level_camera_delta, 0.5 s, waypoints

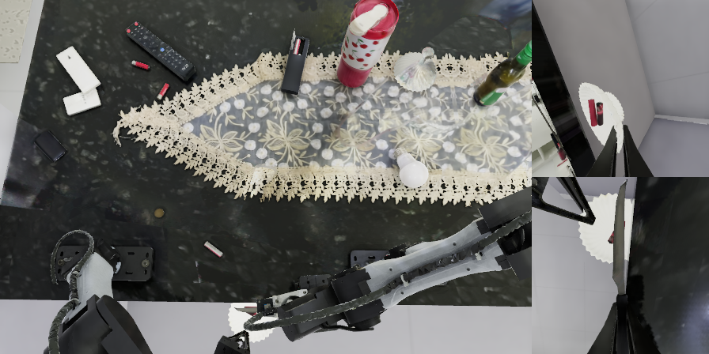R 81 870 -7, -26 96 -5, -9 3 100, 12. L -40 928 -73, 33 77 55, -30 63 -71, 10. Camera 886, 1 96 29, 100 -1 0

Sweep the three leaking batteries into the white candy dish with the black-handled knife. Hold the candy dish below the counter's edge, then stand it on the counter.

R488446511503501507488 L499500500500500501490
